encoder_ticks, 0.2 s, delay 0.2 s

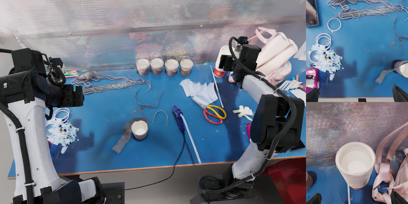R joints -12 103 73 2 -1 -1, 527 -366 193, 87 -15 -46, -17 -99 0, 85. L joints 13 76 99 -84 7 12, 272 305 310, 48 0 -88, 0 -100 0, 92. Camera -95 36 828, 54 -2 -84, -7 -100 -1
1911,3221,2877,2076,2032,2035,85,2197,2916,3169,1088,2128,2180,92

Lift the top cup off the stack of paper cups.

1920,3251,2892,2120,2044,2045,84,2197,2916,3169,1088,2128,2180,92
